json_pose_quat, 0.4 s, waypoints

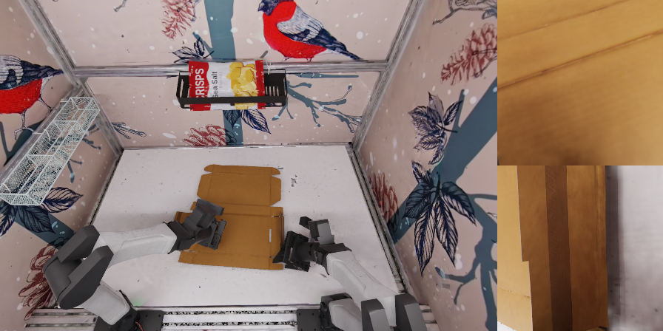R 166 -171 28, 33 58 -74, -8 -77 -64, 55. L 266 78 15, 54 -26 -80, -43 -90 1, 60. Camera -127 -76 887, 65 1 -76, 0 -100 -2
{"right": {"position": [0.166, -0.171, 0.028], "rotation": [0.328, -0.929, 0.095, -0.141], "gripper": 0.055}, "left": {"position": [0.266, 0.078, 0.015], "rotation": [0.074, 0.925, -0.207, 0.310], "gripper": 0.060}}

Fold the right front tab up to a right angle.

{"right": {"position": [0.168, -0.153, 0.027], "rotation": [0.327, -0.930, 0.095, -0.140]}, "left": {"position": [0.261, 0.083, 0.010], "rotation": [0.071, 0.929, -0.211, 0.297], "gripper": 0.061}}
